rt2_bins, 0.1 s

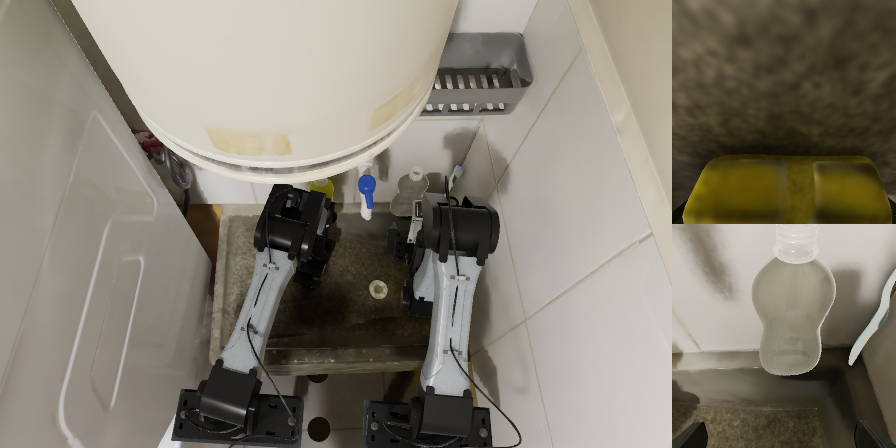R 431 -158 138, 87 4 -48, 5 -100 1, 84. L 382 64 -66, -14 -4 -99, 96 -26 -12, 92. Camera -42 4 1097, 44 1 -90, 6 -100 1

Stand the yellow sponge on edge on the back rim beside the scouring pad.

0 128 128 128 128 128 128 23 128 128 128 128 128 128 0
